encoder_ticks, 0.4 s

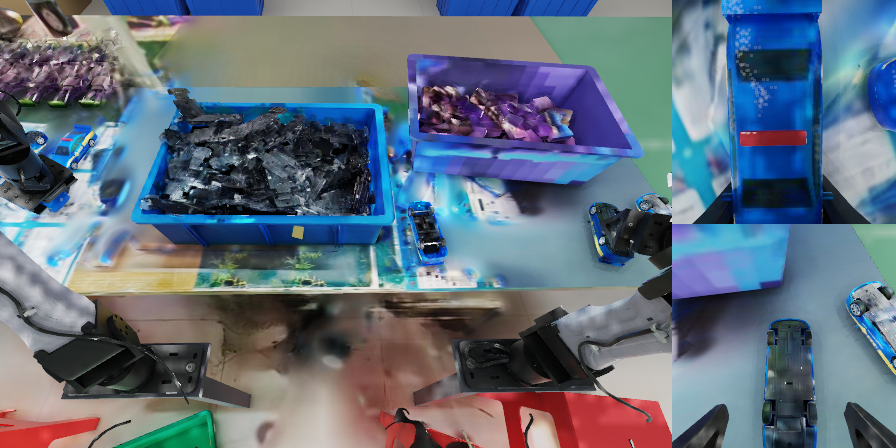R joints -67 76 39 -23 -34 -44, 206 -541 84, 68 -16 -71, -24 -97 -2, 86. L joints 35 113 72 -27 -11 -31, 332 589 15, 17 37 -91, 92 -39 2, 50. Camera -84 0 556, 54 -2 -84, -1 -100 1
1285,2909,2490,1788,1661,1549,86,2446,3330,2862,1738,1921,1699,50

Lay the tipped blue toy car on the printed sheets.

1285,2924,2486,1802,1668,1545,86,2450,3334,2850,1732,1918,1702,10
